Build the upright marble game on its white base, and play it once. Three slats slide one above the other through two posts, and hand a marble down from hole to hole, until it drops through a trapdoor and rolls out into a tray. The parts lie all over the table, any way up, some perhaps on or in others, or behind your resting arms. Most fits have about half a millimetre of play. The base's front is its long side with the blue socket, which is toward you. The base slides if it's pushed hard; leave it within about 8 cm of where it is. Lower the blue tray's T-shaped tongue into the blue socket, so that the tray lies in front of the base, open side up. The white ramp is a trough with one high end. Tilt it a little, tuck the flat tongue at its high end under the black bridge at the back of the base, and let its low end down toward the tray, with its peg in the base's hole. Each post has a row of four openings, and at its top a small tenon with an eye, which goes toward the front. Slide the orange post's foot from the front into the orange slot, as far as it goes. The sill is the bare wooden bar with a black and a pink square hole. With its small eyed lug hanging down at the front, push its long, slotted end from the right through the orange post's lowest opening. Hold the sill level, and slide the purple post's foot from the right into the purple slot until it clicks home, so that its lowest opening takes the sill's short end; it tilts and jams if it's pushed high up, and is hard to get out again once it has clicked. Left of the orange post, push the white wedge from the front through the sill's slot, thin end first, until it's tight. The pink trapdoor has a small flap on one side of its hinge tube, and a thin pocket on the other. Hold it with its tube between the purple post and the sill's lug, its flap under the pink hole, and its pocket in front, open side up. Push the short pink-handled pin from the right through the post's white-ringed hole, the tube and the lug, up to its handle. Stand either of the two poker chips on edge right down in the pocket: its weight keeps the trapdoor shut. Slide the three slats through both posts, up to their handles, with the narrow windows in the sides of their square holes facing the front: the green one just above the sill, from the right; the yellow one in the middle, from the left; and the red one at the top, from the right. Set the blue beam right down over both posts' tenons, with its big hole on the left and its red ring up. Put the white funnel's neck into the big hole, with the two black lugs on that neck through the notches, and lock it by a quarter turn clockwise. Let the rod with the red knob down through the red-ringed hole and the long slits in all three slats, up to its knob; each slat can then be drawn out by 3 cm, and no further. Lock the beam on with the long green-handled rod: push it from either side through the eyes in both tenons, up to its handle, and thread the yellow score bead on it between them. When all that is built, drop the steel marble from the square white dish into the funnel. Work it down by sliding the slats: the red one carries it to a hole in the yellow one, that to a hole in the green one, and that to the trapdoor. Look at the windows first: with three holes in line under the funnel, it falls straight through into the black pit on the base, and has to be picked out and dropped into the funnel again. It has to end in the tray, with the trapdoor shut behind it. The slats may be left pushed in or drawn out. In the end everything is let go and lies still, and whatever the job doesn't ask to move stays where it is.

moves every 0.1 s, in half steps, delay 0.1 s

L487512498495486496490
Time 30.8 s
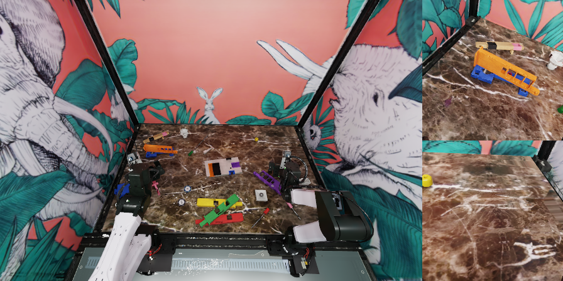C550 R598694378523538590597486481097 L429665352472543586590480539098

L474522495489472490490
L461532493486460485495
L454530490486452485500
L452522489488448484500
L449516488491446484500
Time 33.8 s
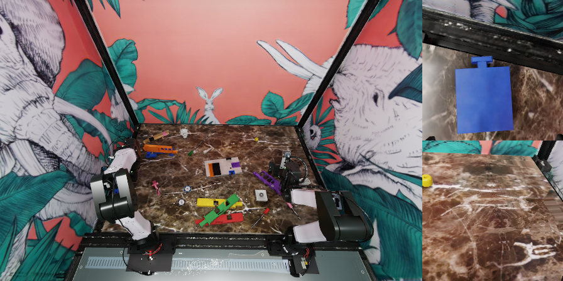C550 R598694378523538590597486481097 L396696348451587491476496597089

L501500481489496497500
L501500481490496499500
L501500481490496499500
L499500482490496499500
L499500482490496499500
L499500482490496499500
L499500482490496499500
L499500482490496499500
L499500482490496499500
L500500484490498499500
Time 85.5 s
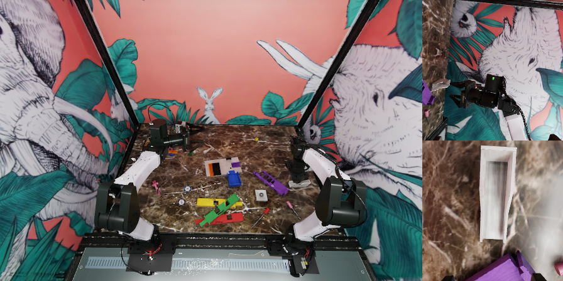C550 R609695355526596503512500401054 L493642378593511535507401513078

R514484501501508497500
R507486500501506497500
R505486501
R505486501
R505486501
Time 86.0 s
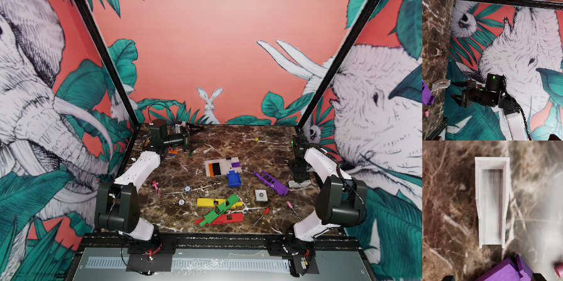C550 R610695355526596502508500400054 L493642378593511535507401513078

R505486501
R504486502
R504486502
R505488501
R504490500
R505490501
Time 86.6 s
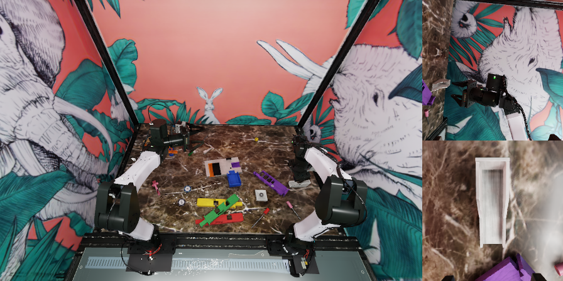C550 R611694355526596502508500400054 L493642378593511535507401513078

R505490501
R505490501
R505490501
R504490502
R503492501
R502496499
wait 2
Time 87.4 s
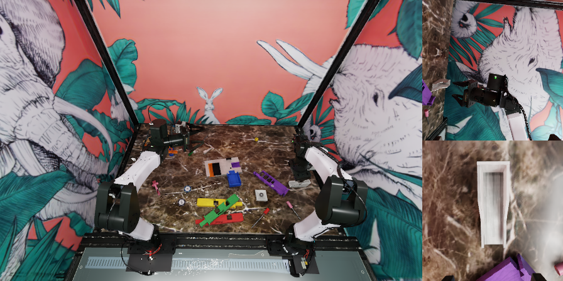C550 R611693355527596503507501400054 L493642378593511535507401513078

hold
R511526498
R521552500501500497500
R530576499
R528580500
R524564509
R518550515505494497500
R514542515505494497500
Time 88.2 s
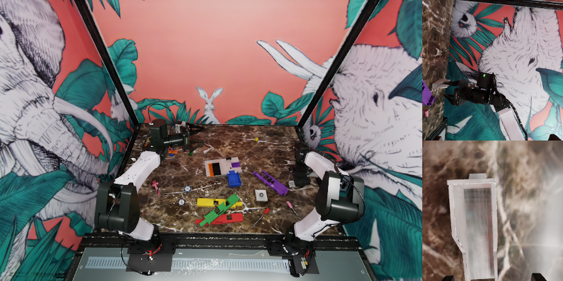C550 R616705353528596499504498400054 L493642378593511535507401513078

R511540510503494498500
R508530505
R506526503
R505524501
R506528499
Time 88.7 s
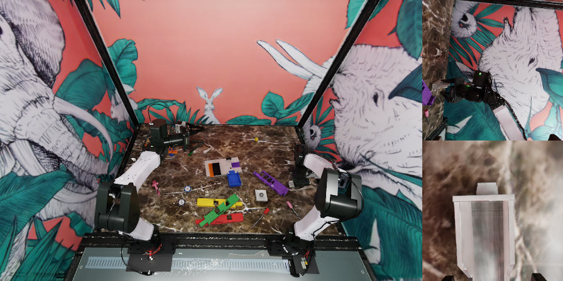C550 R618709355529596502505500400054 L493642378593511535507401513078

R505530497
R505530497
R503526498
R502520496
R501514497
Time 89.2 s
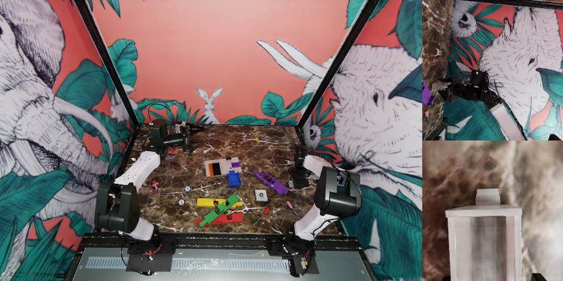C550 R619713355529596502505500400054 L493642378593511535507401513078

R500512496
R500512496
R499512494
R499512494
R499512494
R499512494
R499512494
R499512494
R499510494
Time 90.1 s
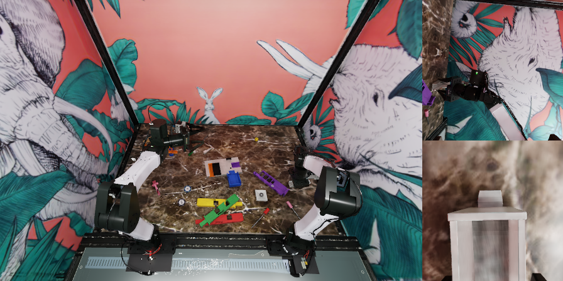C550 R619713355529596502505501400054 L493642378593511535507401513078

R498506497
hold
hold
hold
hold
R498502501500500500462
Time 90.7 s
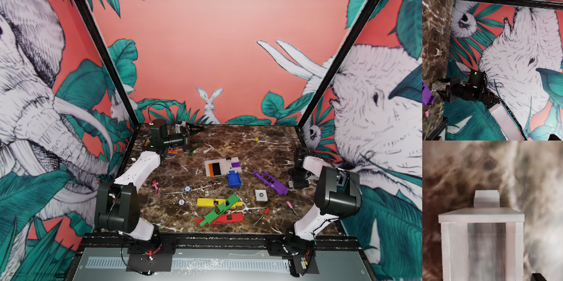C550 R619714355529596502506500400054 L493642378593511535507401513078

R498500501500500500462
R498500501500500500480
R498500501500500500488
R498500501500500500487
R498500501500500500487
R497500499
R498500501
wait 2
R500470500 L502528503496502505500
R499440498 L501558506493504511500
R499412503 L503586510490506518500
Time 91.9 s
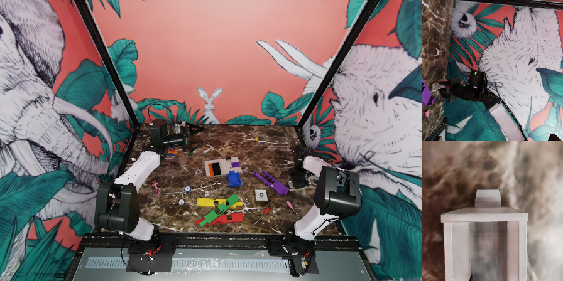C550 R619714354529596500507498400030 L493643378593512534508401513078

R501410509 L503586510488504519500
R476420510504490500490 L505590509486506520500
R446440504500480500490 L504590507490506522500
R426448504498472501490 L505600509488508523500
R442454508503478501490 L505584504489506520500
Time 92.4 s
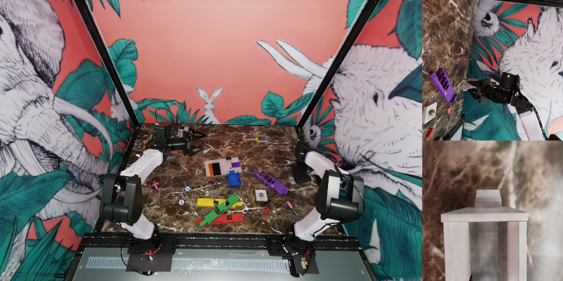C550 R615704355529596502512498401030 L493657380592523531518403519078

R445450514504478500490 L505586504489506520500
R441448514505476501490 L505586504490508522500
R424444517505470501490 L504598507488508523500
R442450516507476500490 L502584503488506519500
R445452514505476501490 L502588499486508520500
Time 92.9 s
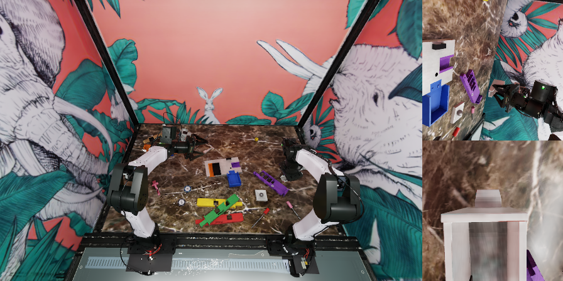C550 R602699357528596506529497404030 L494672382590535526530407523078

R444456512505476501490 L503588501487508521500
R429452514504470502490 L505602504486510524500
R444458512505476501490 L502586496486508520500
R441460514504472502490 L499558491490506515500
R430466515502466503490 L498530489495504508500
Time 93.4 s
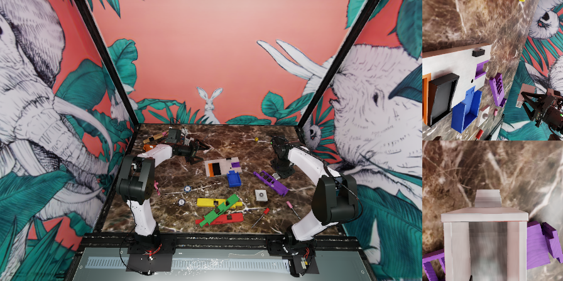C550 R591695359527596510544497410030 L494686383586547520541413528078

R436468514504470502490 L500516493496502505500
R428474516503464505490 L501514495
R425482514500460504490 L500514493
R412484519500452504490 L502512492
R405486523500448504490 L502512492
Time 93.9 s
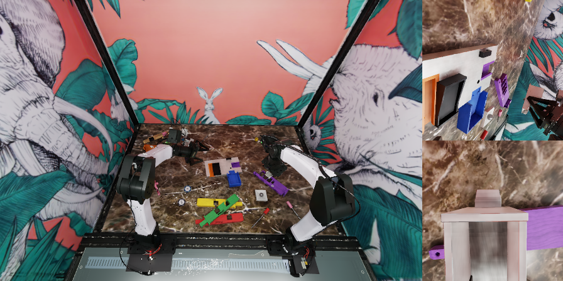C550 R579692361524596516563497423030 L494688383585548520542414528078

R408488524501448506490 L502512492
R409490526501448506490 L502512492
R409494526501446506490 L502512492
R408494529502446508490 L501512495
R408496529502444508490 L500510496
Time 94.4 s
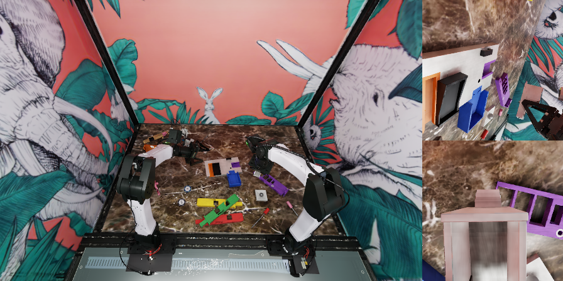C550 R563694363518597519585494448030 L494688383585549519543414528078

R408496529503444510490 L499508498
R408496529503444510490 L499508498
R406498530503444510490 L500508500
R403496529503444510490 L500508500
R403496529504444511490 L500508500
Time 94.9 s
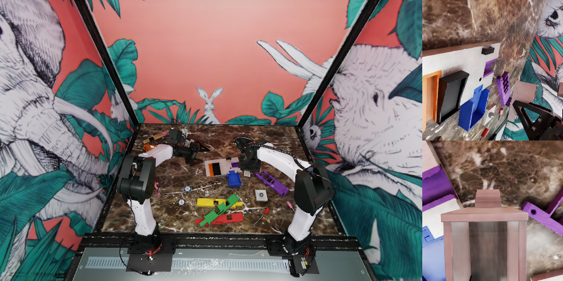C550 R549697366510597520598494479030 L494688382585549519543414529078

R419494524504454511490 L500508500
R435494520506464510490 L500508500
R446494518505472509490 L500508500
R448492519505476509490 L500506500
R448492519504478511490 L500504500
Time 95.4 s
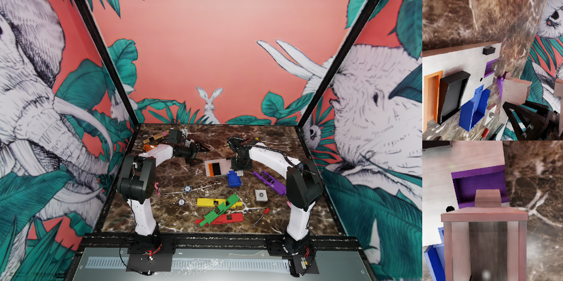C550 R539700369504598521600495503030 L494689382585549518543415529078

R448492519504478511490
R456498516506482510490
R459504517506486510490
R465506516506490510490
R470508513503494510490
